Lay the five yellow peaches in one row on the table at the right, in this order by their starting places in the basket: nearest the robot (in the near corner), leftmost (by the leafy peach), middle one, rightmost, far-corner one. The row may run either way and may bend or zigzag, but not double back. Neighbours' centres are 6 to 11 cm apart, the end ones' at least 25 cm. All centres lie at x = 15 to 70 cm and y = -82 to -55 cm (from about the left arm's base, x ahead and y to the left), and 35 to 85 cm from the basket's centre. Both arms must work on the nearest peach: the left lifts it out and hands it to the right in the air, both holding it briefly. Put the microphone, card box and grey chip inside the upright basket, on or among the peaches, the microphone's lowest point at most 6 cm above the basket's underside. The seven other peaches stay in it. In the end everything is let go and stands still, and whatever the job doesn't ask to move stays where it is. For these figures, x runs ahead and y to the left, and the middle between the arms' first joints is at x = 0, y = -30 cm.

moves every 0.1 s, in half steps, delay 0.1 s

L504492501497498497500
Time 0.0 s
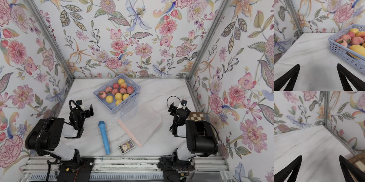C550 R582694376532527591594505465094 L404696378488530595599505511094

L508484502495498495500
L515460506490494489500
L521440514490490485500
L529430516481486478492
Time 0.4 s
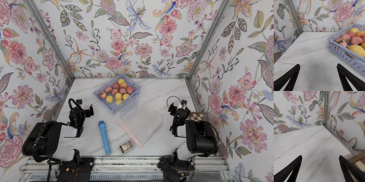C550 R582694376532527591594505465094 L407691379488532594599502512094

L530442510470484473492
L536454505459480468492
L541460500451478466500
L554462500446474463494
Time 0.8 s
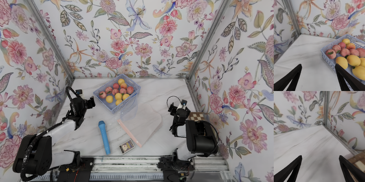C550 R582694376532527591594505465094 L413677384489540591598491515084

L563462498442472460500
L584482503437468457500
L600502504431466455500
L618524506429464455500
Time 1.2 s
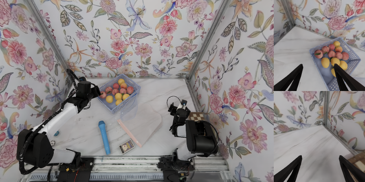C550 R582694376532527591594505465094 L430664391494563578592473528079

L625536506429464455500
L617544502433464456500
L612544498439466457500
L589538490447472465500
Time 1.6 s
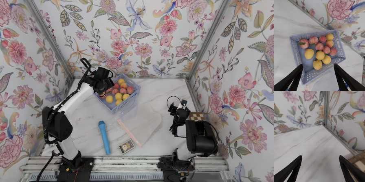C550 R582694376532527591594505465094 L452666399502582557580464549079

L572532486456476472500
L547526479464482480500
L531522477473486487500
L514518477479490494500
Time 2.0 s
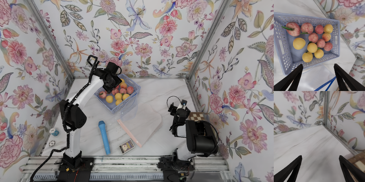C550 R582694376532527591594505465094 L462669401509589545570462561079

L506514479484494498500
L502510484490496499500
L501508488492498500500
L501508490494498500500
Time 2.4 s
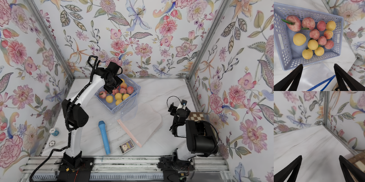C550 R582694376532527591594505465094 L463670399510591541568464564079

L501508490493500502500
L500506494
L501504496
L503504497
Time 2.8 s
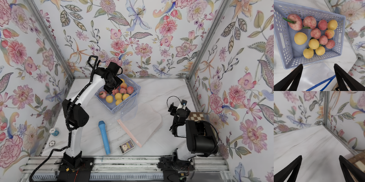C550 R582694376532527591594505465094 L463671398509592539568466565079

L501502498
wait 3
L501518498494500498500
L503536495486502496500
L506584485470506494500
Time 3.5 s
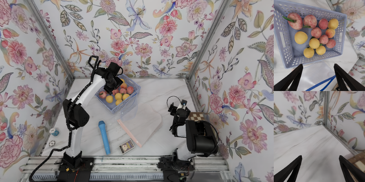C550 R582694376532527591594505465094 L463671398509592538568466565079

L508630477456510493500
L508660469446512492500
L506670470444512492500
L506646477456510495500
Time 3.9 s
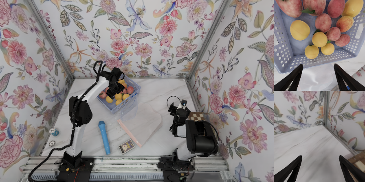C550 R582694376532527591594505465094 L466694395513598514569480569079

L508620479465508499500
L506582485477506500500
L503554490485504502500
L501522496492504500500
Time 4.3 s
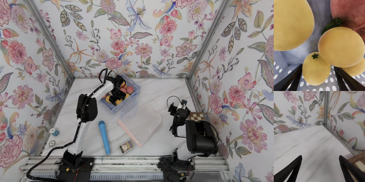C550 R582694376532527591594505465094 L466710393513599499571491570079

hold
L499496498
L496500493
L496502493
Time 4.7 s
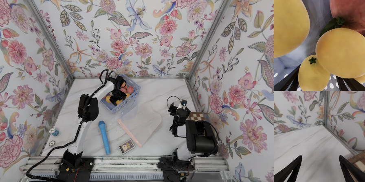C550 R582694376532527591594505465094 L467712393514599499571491570079

L496502493
L495502495
L497502497
hold
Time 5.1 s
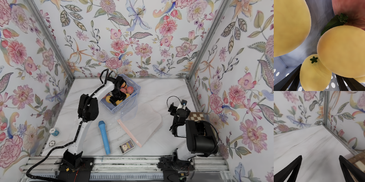C550 R582694376532527591594505465094 L467712393513599497572492569079

hold
hold
L498502501500498500464
L498502501500498500464
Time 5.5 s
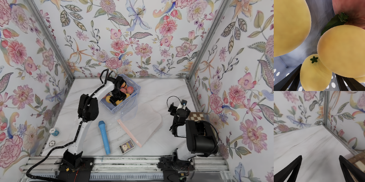C550 R582694376532527591594505465094 L467712392513599497572492569062

L498502499500498500481
L498502499500498500493
L500502500500498500492
L500500500500500500492
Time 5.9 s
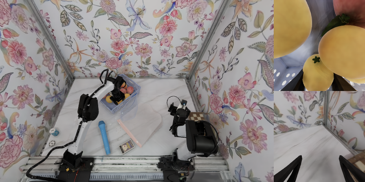C550 R582694376532527591594505465094 L467712392513599497572492569051

L498476501507500498490
L497452505512500495490
R484490504498490506500 L493404511523500490490
R469480508496480514500 L492354516533500484490
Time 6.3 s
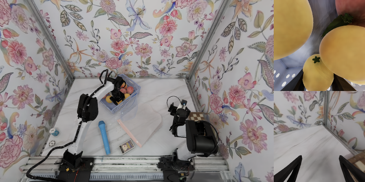C550 R582694376532527591594505465094 L466712392514599497572492569051

R435454518495458528500 L502310523541502469490
R410430528493440542500 L514288526547504456490
R388426533488424553500 L534292519538508435490
R376438525478414558500 L553302512529514421490
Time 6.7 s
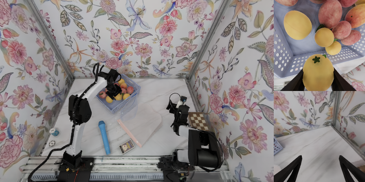C550 R573684380511528595597516484094 L465689394527596512568472568051

R365456516471406563500 L583320505519518406490
R361454509469404564500 L605326501514522398490
R362448507470402567500 L642348494501524395490
R363442503472402567500 L667364492491524394490
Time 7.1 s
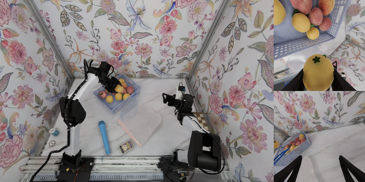C550 R554671387457531585585545527094 L475669396567573514550442564051

R366432500474404566500 L680394491480524404490
R369424497477406564500 L687430489469524413490
R382422492481416555500 L664460491464522431490
R395426489485424550500 L632466495465516443490
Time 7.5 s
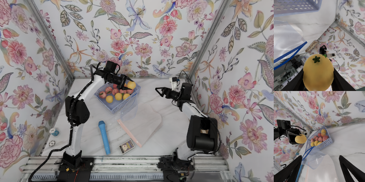C550 R538664391422521559555568549094 L498661395589546502532435569051

R427438487490444537500 L589460499476512458490
R449448491495460528500 L565458498483510469490
R473462491498476516500 L537458499493506478490
R487470495502484509500 L523460498501506482490
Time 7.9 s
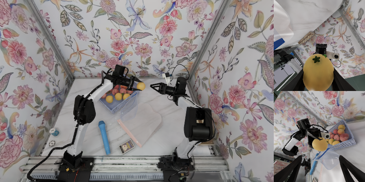C550 R526657390406507534526580554094 L512663395595529492524444580051

R492478498503490505500 L515460498506506485490
R496484501503494503500 L512466495507506489490
R495490503 L512472493506506491490
R497492503 L510472494506506491490
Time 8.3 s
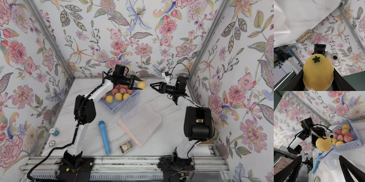C550 R526655389405505531523580556094 L513661396596527492522444580051

R497494503 L509474496508504492490
R498496501 L507478496508504494490
L507484498505502495490
L503488497
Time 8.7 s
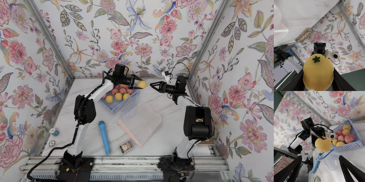C550 R526654390405504530522580557094 L514659395597524491522442578051

L501492498
L500494500
L498496499
hold
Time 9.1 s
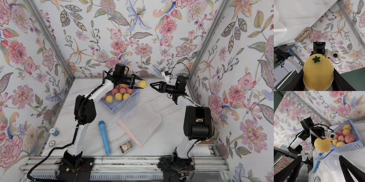C550 R526654390405504530522580557094 L514658395597523491521441578051

L498496499
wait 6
R475500510
R452500518
R424510528500502500494
R414518537498504499494
R433520536498508499495
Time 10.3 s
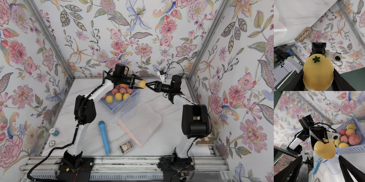C550 R514655391403505526519580557088 L514658395597523491521441578051

R454514535500510500500
R483502526502510501500
R499496520504510501500
R507494514504508501500
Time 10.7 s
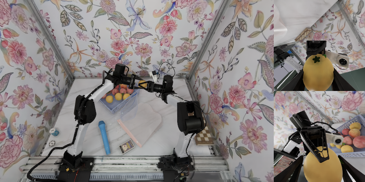C550 R507658394404505526520580556087 L514658395597523491521441578051

R508496510502506501500
R506498508500506500460
R506498508500506500460
R505498505500504500474
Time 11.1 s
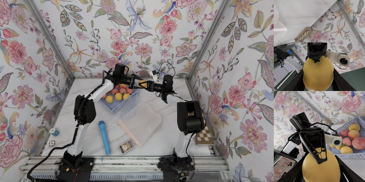C550 R507658395404505527520580557053 L514658395597523491521441578051

R505498505500504500490
R505498505500504500491
R505498505500504500491
R505498505
R505498505
R505498503
R505498505
R503498503
R503498503
R503498503
R503498503
R503498503
R503498503
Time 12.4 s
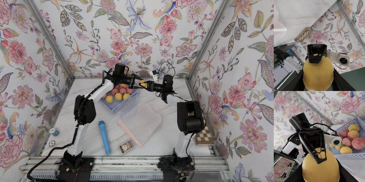C550 R507658395404505528521580557053 L514658395597523491521440577051

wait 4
L501502498499502502534
L501502498499502502534
L501500498500502500522
R488498482502490501490
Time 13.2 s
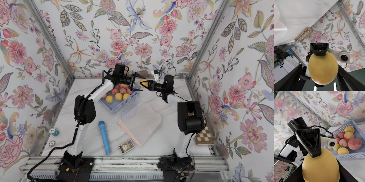C550 R510658398406505535525580555053 L514657395597524491521442578083

R483498477502486501490 L502504501
R485498479502488501490 L502504501
R510498478502490499490 L478498505
R533500476501492496490 L453494506
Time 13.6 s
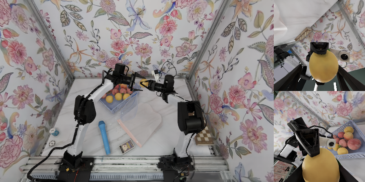C550 R509658398406505533524580555053 L514657395597524491522441578084

R554508477501494490490 L425488501508502502500
R567518482500496485490 L397482498515502504500
R563532490497496479490 L391474482537508508500
R553536495494494474490 L398474463553516512500
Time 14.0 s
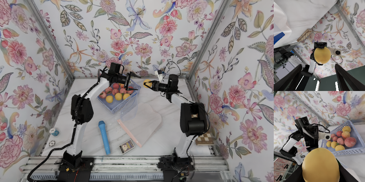C550 R518658396406510532528577557053 L501656397596525493523436573084

R548538498496494468490 L407484447561522518500
R548550498493494465490 L408492443564526523500
R558576499488496458490 L395498435567526536500
R567600503482498450490 L377502435570526547500
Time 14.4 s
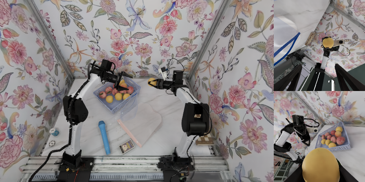C550 R525656398408521533537569562053 L489653392594534492533421551084

R593624508479500430490 L354506427570526564500
R613632509479500416490 L341508421571528575500
R633640506480498404490 L334514417569530584500
R641646500477498397490 L330522416565530591500
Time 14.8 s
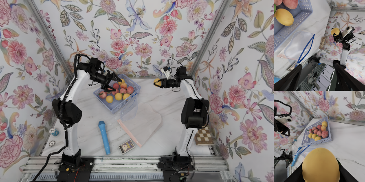C550 R539667405421549536560553560053 L469650384581558500558420516084

R644654496475498396490 L325540419558532596500
R645656499475498396490 L321552426554532601500
R623660497479498416490 L320562436546534601500
R602662496480498435490 L322566445540536599500
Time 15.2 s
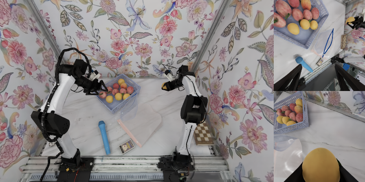C550 R560687409458584535580516558053 L442653369547587515588455482084

R567654491484498459490 L343562461530534589500
R540648490488498476490 L361558472523530578500
R523620490490498489490 L396546485515524562500
R514592495493500494490 L419536493510518548500
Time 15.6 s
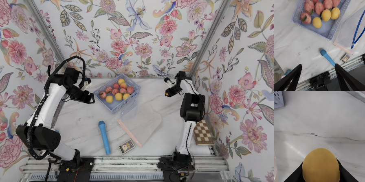C550 R567703408472591531581505558053 L425660362520596521593488466084

R511560499495500497490 L448520501508512533500
R508544494494500498490 L464512503505506522500
R505538487490500499490 L477506502502502515500
R503540480487500501490 L482506499499498510500
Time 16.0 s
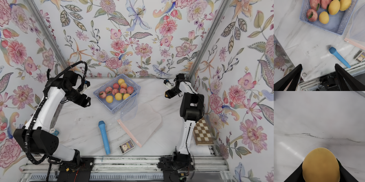C550 R568708410474591534582502558053 L419663361508597524591503458084

R504542478485500500490 L484508498498498508500
R504542478485500502490 L486508496498496508500
R504538478485500502490 L488508497498496506500
R501528480489500501490 L491504496
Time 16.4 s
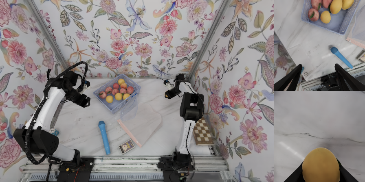C550 R568710410474591532581503558053 L417663361506597524591505458084

R500512485494500500490 L494500498
R498500493
R499492502
R499492502
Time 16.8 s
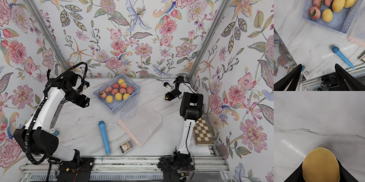C550 R568714407474592528582506558053 L416664361504597524591507459084

R499492504
R499492504
R499492504
R499492504
R499492504
R499492504
R499492504
R499492504502500501528
R499492504502500501528
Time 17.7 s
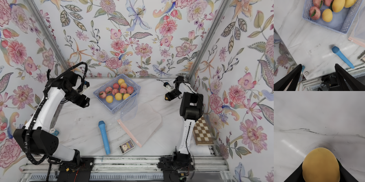C550 R568714407474593528582506558061 L416664361504597524591507459084

R499492504502500501519
R499492504
R499492504
R499494502
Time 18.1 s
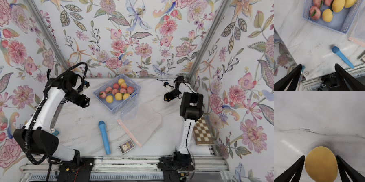C550 R568714407474592528582506558080 L416664361504597524591507459084

R499496502
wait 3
R503472497
R506448493
R509398488
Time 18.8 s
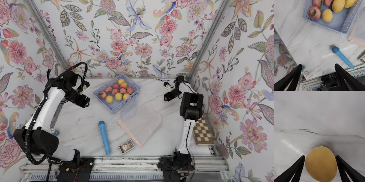C550 R569712407474592528582506558080 L416664361504597524591507459084

R513360483502498501500
R490338477508494500500
R463340469510488501500
R423360463514482504494
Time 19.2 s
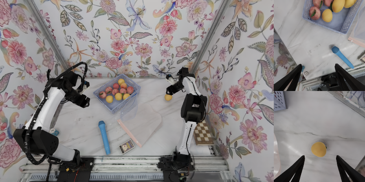C550 R569686408475590536581499558080 L416664361504597524591506459084

R394374470517478505494
R366394475519474505493
R358402483521474506500
R350422488523478506500
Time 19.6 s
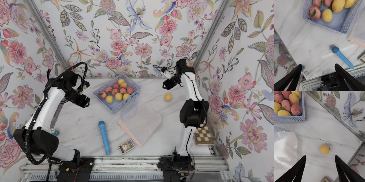C550 R551665404470585543572491569071 L416664361504597524591506459084

R345436492523480508500
R338460495523482508500
R337478501521484508500
R337496507521486506500
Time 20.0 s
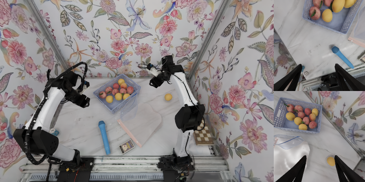C550 R527655400461579547562486577071 L416664361504597524591506459084

R338502511521488506500
R339516514519490505500
R338532518517490505500
R339562524515490500500
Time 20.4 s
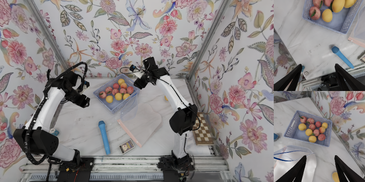C550 R499652396452573549552479583071 L416664361504597524591506459084

R340582528511488497500
R348598528510488494500
R355606526508488492500
R372620524507488489500
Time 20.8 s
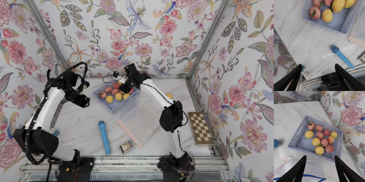C550 R473663395448573545542475587071 L416664361504597524591506459084

R383630521503488488500
R406628519502490486500
R421618518502490486500
R444592516503492488500
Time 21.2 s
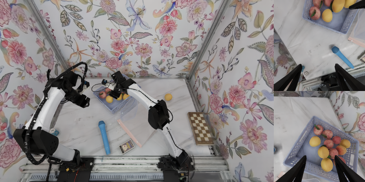C550 R454682396449576540532473591071 L416664361504597524591506459084

R462574513503494490500
R481556508500498492500
R490544508500500494500
R494542507
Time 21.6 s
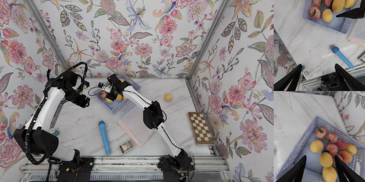C550 R449685396449576540529472591071 L416664361504597524591506459084

R494544507
R494548507500500494500
R494546507500500494500
R495542505
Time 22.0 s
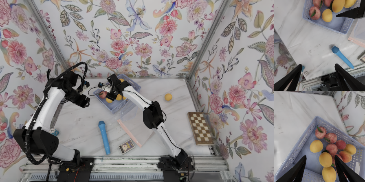C550 R449688397450577539529472592071 L416664361504597524591506459084

R495528505
R497508503
R497498503
hold
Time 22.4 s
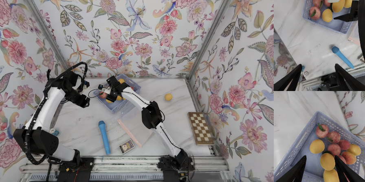C550 R449691397451578540528471591071 L416664361504597524591506459084

hold
hold
hold
R502496499
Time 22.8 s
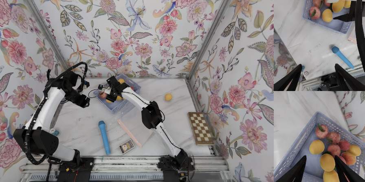C550 R449692397451578540528471591071 L416664361504597524591506459084

R502494499
R502494501
R500490500
R499488502
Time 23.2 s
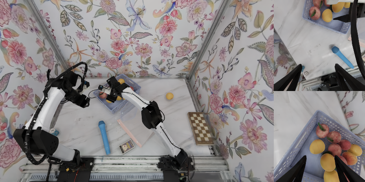C550 R449693397452578539528471592071 L416664361504597524591506459084

R500488500
R500488500
R491506502
R483522502499502502500
R476556512
R471592523
R473616530
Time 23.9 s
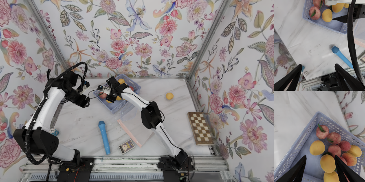C550 R447694398450577541528470591071 L416664361504597524591506459084

R479622532
R485592527498504501500
R486556523503504505500
R487526517502504507500
